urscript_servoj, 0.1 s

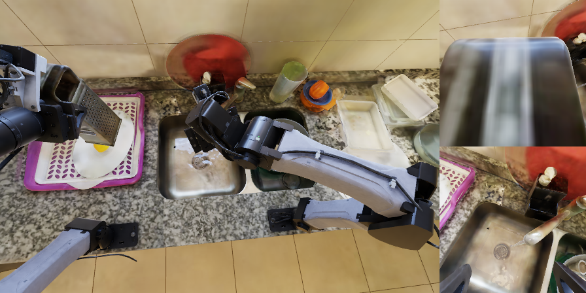R joints 58 84 74 -43 26 24, 265 -27 207, 65 22 -73, 38 -92 7, 92. L joints -13 59 86 -70 -3 -1, 252 268 331, 71 -9 -70, -16 -99 -3, 65. Camera 9 -3 707, 35 -9 -93, -9 -99 6
servoj([1.0044, 1.4690, 1.2993, -0.7502, 0.4580, 0.4248]) # right
rq_move(0) # right
servoj([-0.2256, 1.0353, 1.4923, -1.2212, -0.0595, -0.0210]) # left
rq_move(76) # left

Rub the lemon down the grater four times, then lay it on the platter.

servoj([1.0707, 1.5710, 1.3245, -0.6202, 0.5195, 0.4499]) # right
servoj([-0.0966, 1.1153, 1.5631, -1.1374, 0.0356, 0.0279]) # left
rq_move(188) # left
